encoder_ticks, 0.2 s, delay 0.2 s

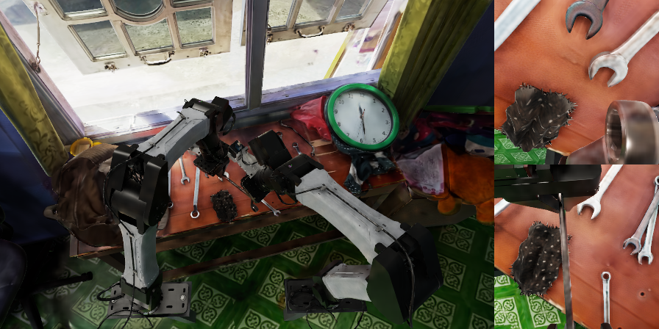R joints 33 76 57 -41 -6 -11, 266 -35 146, 35 37 -86, 71 -71 -1, 28. L joints -25 115 95 -72 10 -74, 328 50 90, -11 -13 -98, 76 -65 0, 6. Camera -99 -10 848, 52 -2 -86, -3 -100 1
2426,2916,2699,1582,1978,1928,28,1768,3361,3129,1226,2161,1210,6

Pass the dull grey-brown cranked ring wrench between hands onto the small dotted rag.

2275,3048,3022,1343,2019,1998,28,1788,3283,2924,1343,2158,1230,0
